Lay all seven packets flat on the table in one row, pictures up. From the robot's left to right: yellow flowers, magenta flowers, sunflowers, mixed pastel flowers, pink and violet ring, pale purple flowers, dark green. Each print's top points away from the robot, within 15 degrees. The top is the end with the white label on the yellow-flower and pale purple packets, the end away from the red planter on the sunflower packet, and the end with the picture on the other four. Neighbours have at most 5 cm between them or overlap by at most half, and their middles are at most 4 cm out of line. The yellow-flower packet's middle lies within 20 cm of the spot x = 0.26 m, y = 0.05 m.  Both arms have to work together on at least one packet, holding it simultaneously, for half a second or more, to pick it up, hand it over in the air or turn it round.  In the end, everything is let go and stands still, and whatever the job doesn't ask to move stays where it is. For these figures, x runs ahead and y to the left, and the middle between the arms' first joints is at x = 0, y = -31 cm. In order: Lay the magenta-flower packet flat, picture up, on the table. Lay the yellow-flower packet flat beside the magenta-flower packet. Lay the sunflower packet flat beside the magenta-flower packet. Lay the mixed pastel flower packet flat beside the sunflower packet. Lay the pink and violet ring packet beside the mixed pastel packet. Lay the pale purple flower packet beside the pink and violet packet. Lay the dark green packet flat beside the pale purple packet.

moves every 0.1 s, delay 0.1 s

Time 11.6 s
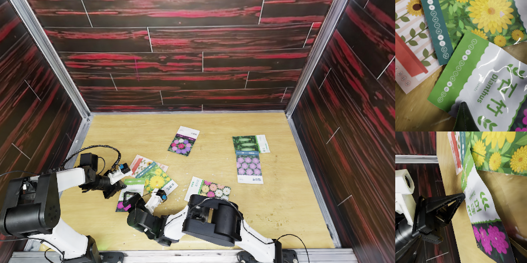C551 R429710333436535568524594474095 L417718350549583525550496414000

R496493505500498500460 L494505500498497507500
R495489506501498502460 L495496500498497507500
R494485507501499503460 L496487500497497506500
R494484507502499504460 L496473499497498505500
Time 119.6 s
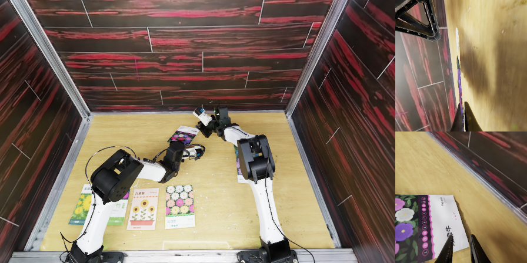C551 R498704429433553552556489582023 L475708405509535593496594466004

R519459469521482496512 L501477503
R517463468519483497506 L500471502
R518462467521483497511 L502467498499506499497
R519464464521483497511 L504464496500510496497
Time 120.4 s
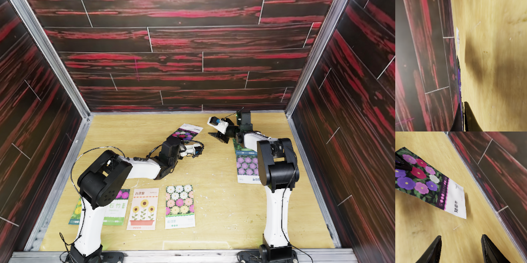C551 R513693411425543550534460585056 L477700402523538589495592462004

R513472457521485497511 L509482488502519492497
R513474455521485497511 L511476488504520490497
R511478455520485497506 L511473489505519490497
R510478454521486497511 L512473488506519490497
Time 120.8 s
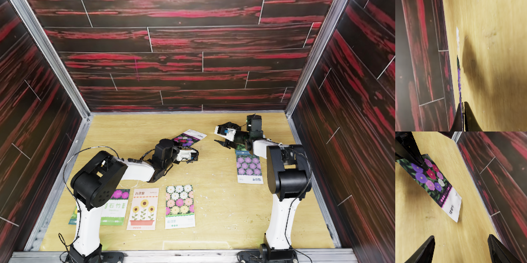C551 R519688400422538549524445580066 L478702397540540583494591459004

R510480451522486497511 L513474487506520490497
R508482452520487497506 L512476487505519490497
R507482451521487497506 L511475486505520490497
R506484450522487497505 L511474485505521490497
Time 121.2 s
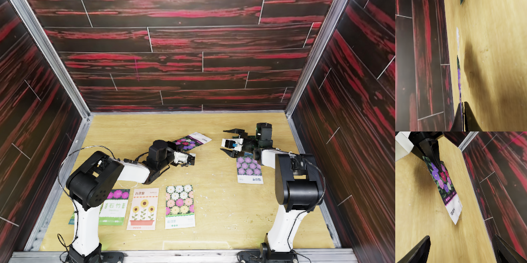C551 R524685388419532549515431570079 L480701393556536575495591459004

R505487450520487498500 L510474485505520490497
R504489450520488498500 L511474484505520490497
R503490448521488498500 L511474482505521490497
R502492449520489498500 L510476482505520490497
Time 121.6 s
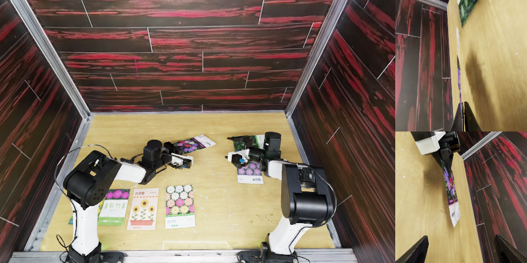C551 R526684377416527548508420560081 L482699390569532565496591460004

R500492451520489498500 L510476480505522489497
R499493454519489498500 L510477478505524489497
R498494464514491499500 L508481482504519491497
R497495470511492499500 L508485479503521491497
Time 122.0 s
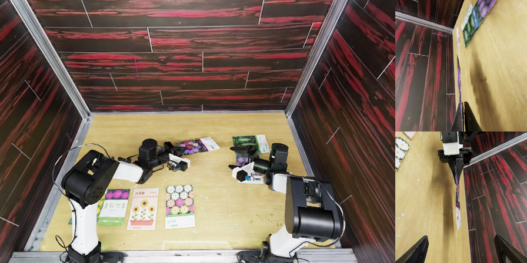C551 R528682364414521546502410543081 L485694384584522550497593463004

R497497474509493500500 L509489476501523491497
R496499477506495500500 L506494481500519493497
R497499481503496501500 L506496482499518493497
R496497485502496501500 L506494483500518493497
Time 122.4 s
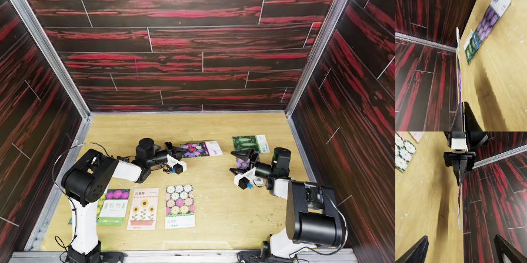C551 R528682360413519545499407537081 L487692379593516534497593463004

R497498487501496501500 L506492485501518492497
R497499487500497501500 L504492490501513494497
R497499487500497501500 L503491492501512494497
R497499487499497501500 L503491492501511495497
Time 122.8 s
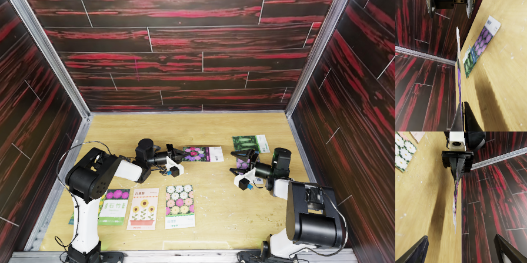C551 R528682360413518545499407536081 L489692374597511521498593463004

R497499487499497502500 L503492493501512495497
R497499487499497502500 L502494493501512495497
R497500488499497502500 L501494493500512495497
R497500487498497502500 L500496495500508496497
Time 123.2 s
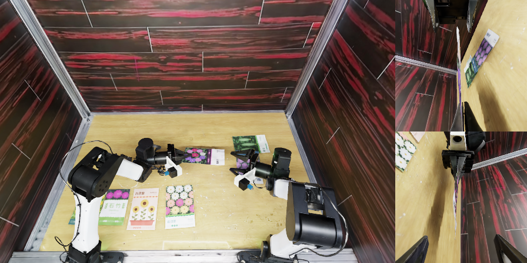C551 R528682360413518545499406534081 L490690372599506512498593464004

R497501487498497502500 L499496497500505498497
R497501487497497502500 L499496500501503498497
R497501487497497502500 L499497502
R497501487497497502500 L499498502
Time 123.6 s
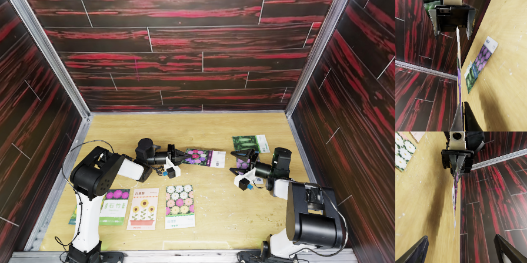C551 R528681360413518545498406534081 L490689371600504507499593464004

R497501488498497502500 L498499503
R497501488498497502500 L498500503
R497501489498498501500 L498500504
R498501490 L498500504
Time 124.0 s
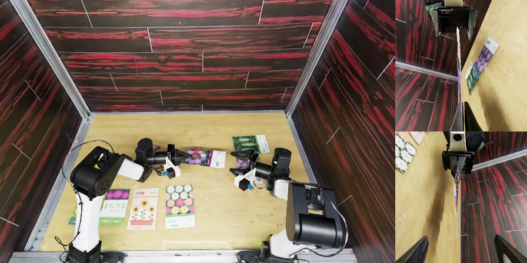C551 R528681360412518544499406535081 L490689370600503507499593464004

R498501490 L498501504
R498502491 L498501504
R498502491 L498501504
R498501491 L498500504
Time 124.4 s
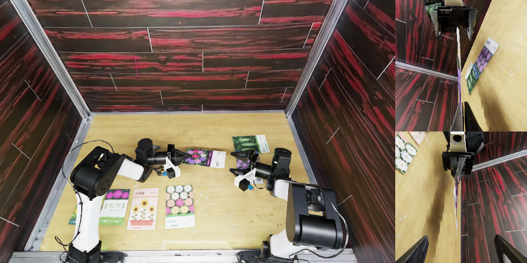C551 R528681359412518544499406535081 L490689370600503506499593464004

R498501491 L498500504
R498501491 L499500503
R498502491 L499500503
R498502491 L499500503
R498501493 L499500503
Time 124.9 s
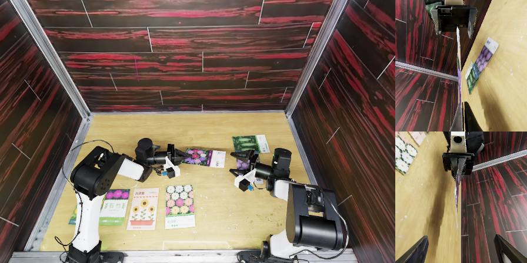C551 R528681359412518544499406535081 L490689371600503506499593464004

R499501494 L499500503
R499501494 L499500503
R499501494 L499501502
R499501494
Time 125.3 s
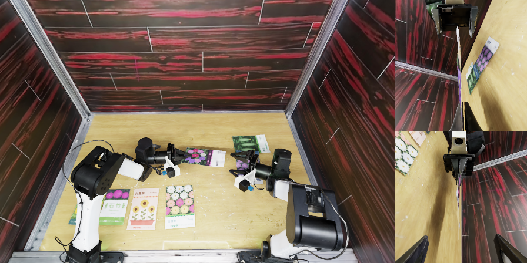C551 R528681359412518544499407535081 L490689371600503506500594465004

R499500494
R499500495
R499500497
R499501498
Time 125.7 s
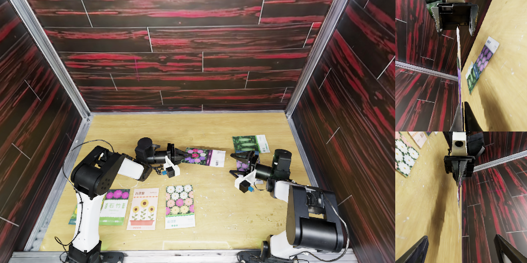C551 R528681358412518543499407536081 L490689371600503506499593464004

R499501498
R499501498
R499501498
hold
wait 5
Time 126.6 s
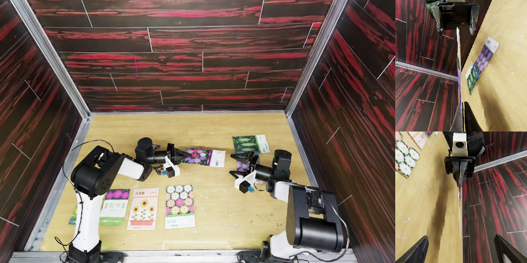C551 R528682357411518543499407536081 L490689371600503506499593464004

hold
R499499498500502500500 L501499497499503500496
R498499497500504499500 L502499494499506498496
R498498498500505498500 L503498492499508497496
R499497502500506498500 L503498491500509497496
R500499504500505498500 L502496491501507497496
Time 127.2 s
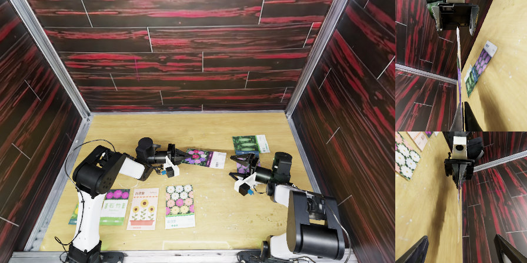C551 R527681355412518544499406535081 L491690370600502501499593462004

R501502504499505499500 L502493493502506497496
R500503506499504499500 L501494495503504497496
R499502506499503499500 L501495497502503498496
R498501507499503499500 L501496498
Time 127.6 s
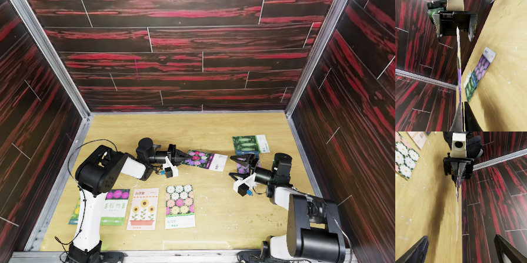C551 R527681355413518546499406535081 L491690368600500495499592462004

R497502508499503499500 L500496499
R492503511499503499500 L500496499
R487504513499503499500 L500497499
R485506516499503499500 L500497500
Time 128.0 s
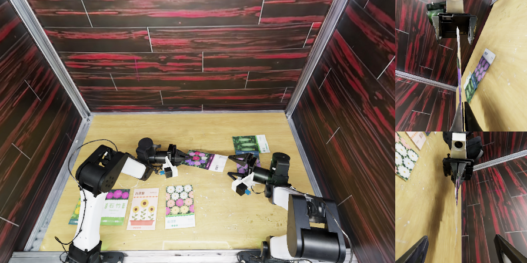C551 R524681355413518545499407535081 L491689368600500494498592462004

R488506517499504499500 L500497500
R491504517500505499500 L500497500
R493501517501505499500 L500497500
R493500516501505500500 L500497500
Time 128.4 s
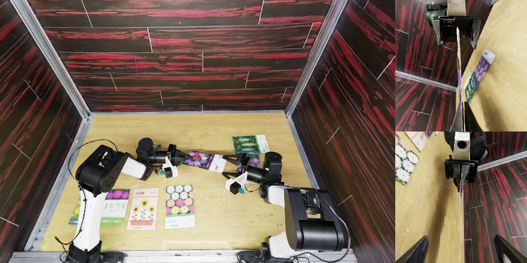C551 R519683357413519545498407537081 L491689368600499494498592462004

R496499515501504500500 L500497500
R496499515501504500500
R496499515501504499500
R494499515501504499500
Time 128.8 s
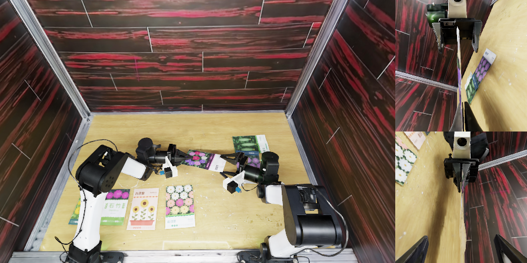C551 R518684358413520545498407537081 L491689368600499494499593463004

R496498514501504500500
R498498513501504500460
R500497513501503500460
R500497512501503500460
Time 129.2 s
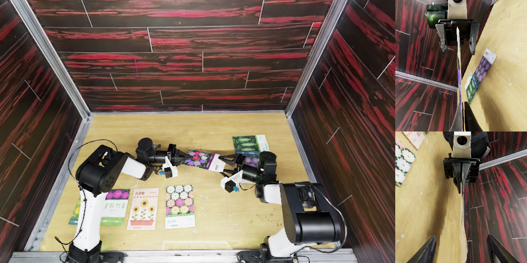C551 R517684359413520546499407537043 L491689368600499494499593463004

R500498511501503500460
R500498510501503499468
R500498510501503499490
R500497510502503499500
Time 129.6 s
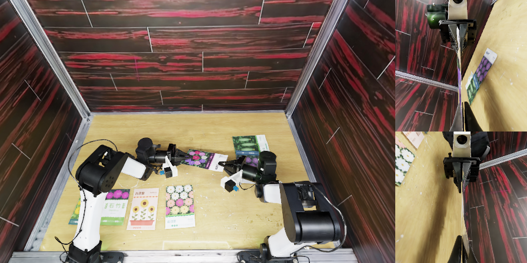C551 R517684359413520546499407538003 L491688368600499495499593464004

R500498510502503499500
R500498510502503499500
R500498510502503499498
R500497510502503499498
R500498510502503499498
R500497509502502499498
R500497509
R500497509
R500497510502503499498
R500497510502503499498
R501497508
R501497508502502500498
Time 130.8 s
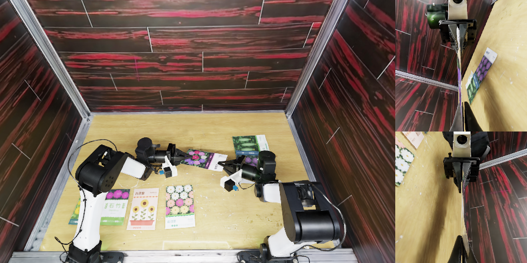C551 R516684360413520545499407538003 L491688369600499495499593464004

R501497508502502500498
R501497508502502500498
R501496507503502499498
R501496507503502499498
R501496507503502499498
R501496507503502499498
R501496507503502499498
R501496507503502499498
R501496507503502499498 L500500499501500500539
R502496506503502499498 L501500499501500500539
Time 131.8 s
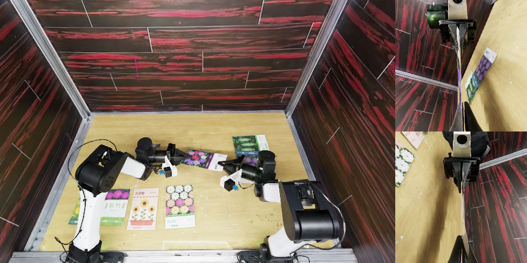C551 R516684360413520546499408538003 L490689369600499495499593463010

R501498504 L501500499501500500526
R500503497
R499504495 L501498499
R499504494498498501498 L501498499
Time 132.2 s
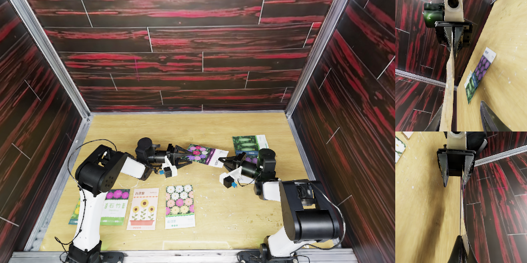C551 R517682363415519550499406534003 L490689369600499495499593462042

R499505494497498501498 L489499499
R499505494497498501498 L476499500
R499505494497498501498 L464498501
R500504494497498501498 L455497503
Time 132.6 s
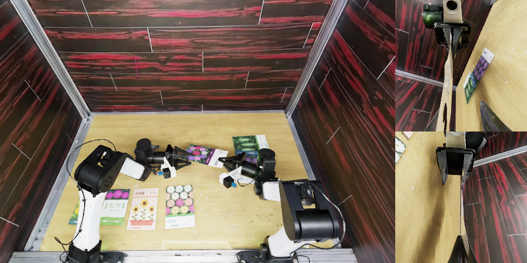C551 R517682363415519549499406534003 L488690368600500495498592462042

R495504495492500501498 L462495501503495499507
R491504496487501502498 L474494496504491500507
R485503495479503502498 L480492493506485502515
R482501494474505502498 L481492497509480503512
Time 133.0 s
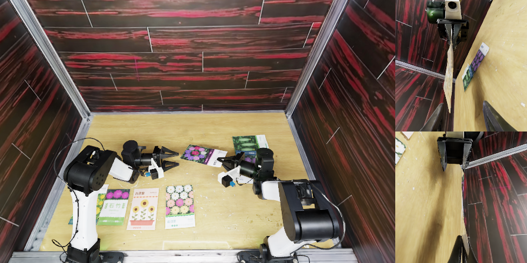C551 R514683364416522549499408540003 L475690367600501503500592460054

R482501492470507501498 L478496501510475506517
R483505490467509500498 L476501505509473509511
R486509487464511498498 L474503508508472512514
R487508485464512497498 L473504509508472513508
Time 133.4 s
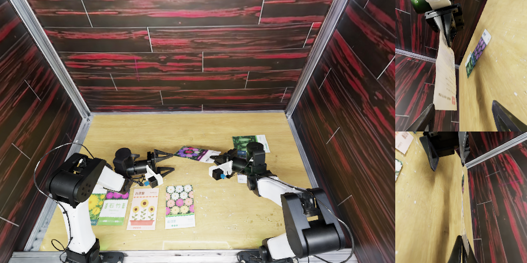C551 R507679364419533548501419559003 L470689363596507526502595468074

R489505482464512495498 L475505509506476513500
R491505479465513494498 L478507508505479513500
R493503476465514492498 L483507508503484511500
R495503473465514491498 L487507507502488509500
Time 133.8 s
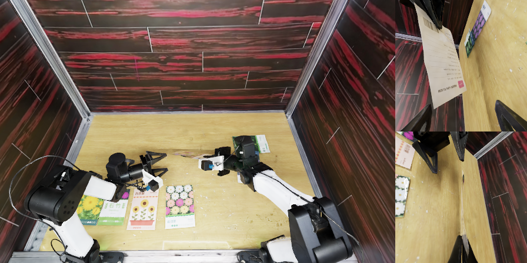C551 R501676361426550545505436577003 L463688364587516546496596473078

R498500470466515489498 L491506506501492506500
R501499467468516488498 L495505504501495504500
R504499463469517486498 L497503503501498502500
R507498461471518484498 L499500502
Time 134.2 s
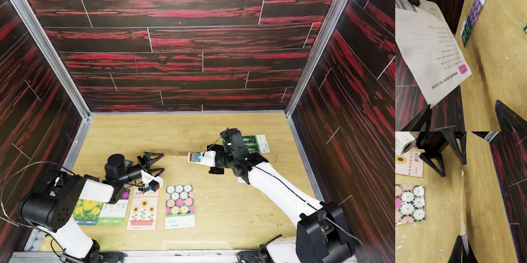C551 R497671357436565541509453588003 L461690365583521551493596472078

R511499460473519482498 L500499502
R514502460475519480498 L500498502
R519509459477520478498 L500498502
R523513459479521475498 L500498502
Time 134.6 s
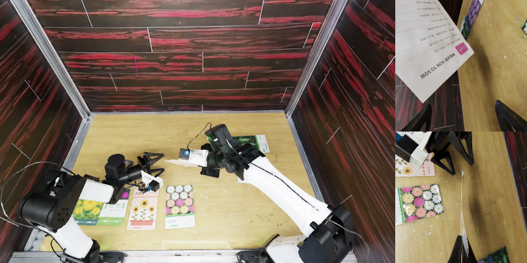C551 R495665347454581536517468593003 L461691365583521551493596472078

R527515460482521474498 L500498502
R530513462486521473498 L500498502
R533515465492521472498 L500498502
R535516466496520472498 L500498502
